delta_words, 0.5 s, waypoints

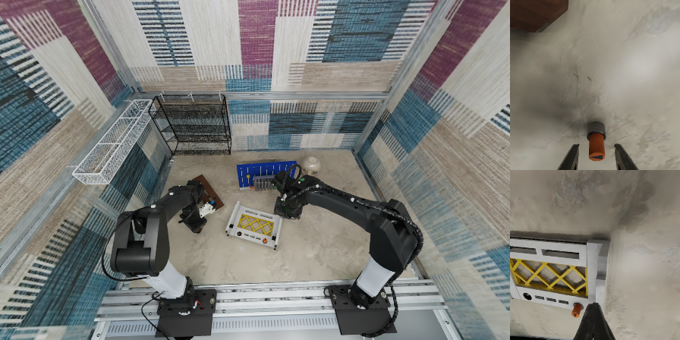R 104 705 326, -19 98 5, 94 19 -28, 0. L -269 766 298, -9 99 -12, 76 -1 -65, 35. Camera 799, -1 77 63, 100 1 0

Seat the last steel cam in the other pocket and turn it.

R right 0 tipaway 0 open 1 L left 1 up 1 ccw 1 tipleft 1 close 35
